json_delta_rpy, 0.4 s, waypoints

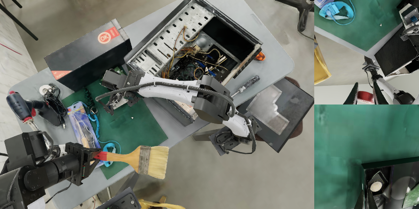R 396 26 32, 21 19 -96, 96 15 24, 4. L 215 186 243, -4 -51 -86, 74 -59 32, 20. Camera 157 11 796, 17 -10 -98, -52 -86 0

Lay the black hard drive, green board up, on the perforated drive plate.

{"right": {"position": {"x": -5.2, "y": -4.8, "z": 29.5}, "rotation": {"roll": -0.6, "pitch": 0.7, "yaw": -0.3}, "grip": 0.00}, "left": {"position": {"x": 0.0, "y": -0.1, "z": 0.0}, "grip": 0.00}}
